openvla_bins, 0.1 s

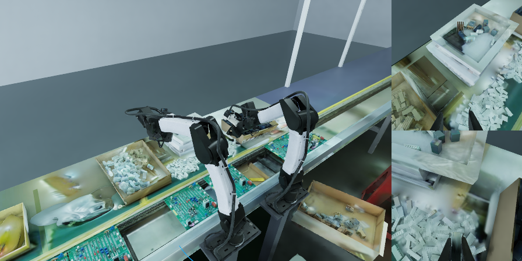R 182 11 1269, -56 28 78, 57 -56 60, 10. L -144 26 1092, 11 13 98, 99 9 -13, 27. Camera 824, 0 -83 -56

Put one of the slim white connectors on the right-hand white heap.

128 136 132 127 129 127 11 128 128 128 128 128 128 75
